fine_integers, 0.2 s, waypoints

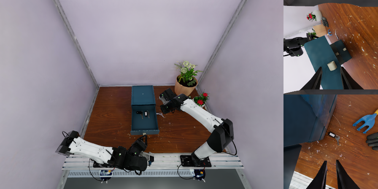R 317 -107 167, 31 18 -93, 39 -92 -4, 19. L 102 55 184, 82 -46 -35, -10 47 -87, 46. Camera -115 65 867, 65 0 -76, 0 -100 -1
31695,-10702,16704,-29221,-5868,-5265,1901,10215,5525,18412,-7075,19799,-11062,4560

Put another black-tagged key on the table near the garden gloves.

29247,-8668,23784,-29661,-4812,-5434,2018,10219,5511,18402,-7159,19890,-11085,4656
